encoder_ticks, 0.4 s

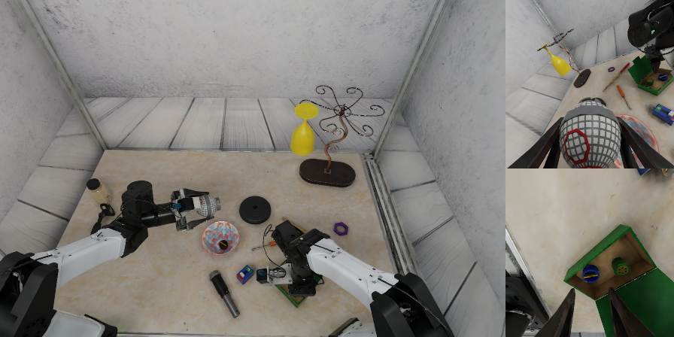R joints 34 77 43 -57 1 -57, 163 -198 57, 0 -1 -100, 100 1 0, 46. L joints -19 83 41 24 46 42, 328 62 212, 38 -90 -22, -85 -24 -47, 64. Camera -131 -80 895, 66 2 -75, 2 -100 -1
2432,2923,2541,1398,2058,1397,46,1829,2998,2513,2320,2573,2523,64

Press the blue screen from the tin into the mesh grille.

2422,2937,2515,1434,2051,1434,45,1829,2998,2513,2320,2573,2523,54
